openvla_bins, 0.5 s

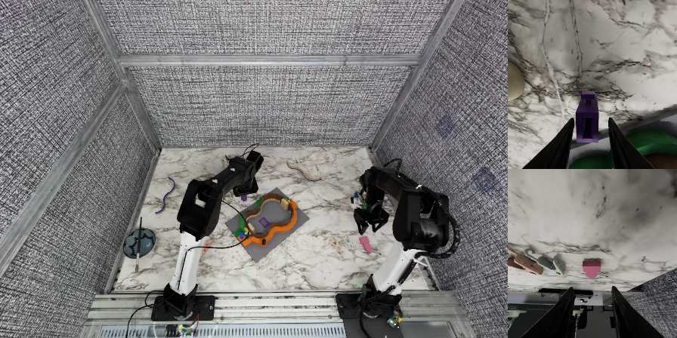R 436 235 868, 7 89 46, 98 -14 12, 49. L -44 103 999, -7 43 90, 96 -21 18, 45. Camera 880, 0 -64 -77

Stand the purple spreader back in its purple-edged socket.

128 128 128 128 128 128 140 128 128 128 128 128 128 115
